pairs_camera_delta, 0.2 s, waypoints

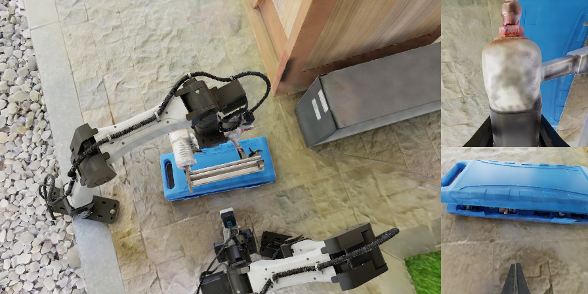R 22 206 1015, -19 -56 81, 97 -26 4, 0. L -23 -26 1003, 9 30 95, 24 92 -32, 44. Camera 1136, 0 -21 -98

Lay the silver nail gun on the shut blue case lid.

R: position x=+0 y=-1 z=+0 rotation rx=+0.0 ry=+0.0 rz=+0.2 | L: position x=+16 y=+26 z=-28 rotation rx=-3.8 ry=+4.1 rz=+1.1 grip=-44
